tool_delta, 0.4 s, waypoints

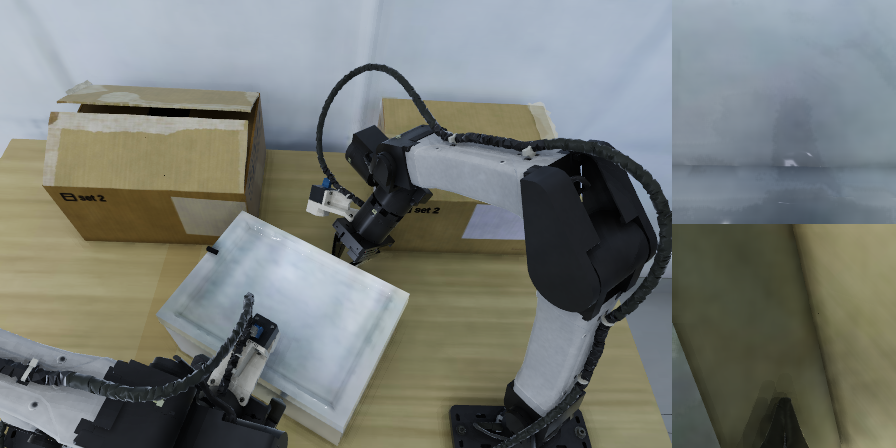R 34 631 338, -51 79 -35, 58 61 54, 0. L -80 616 147, 25 85 47, 88 1 -48, 81. Camera 720, 5 83 56, 100 -6 0

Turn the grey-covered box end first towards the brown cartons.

R457479489506516513500 L534492493471520526499
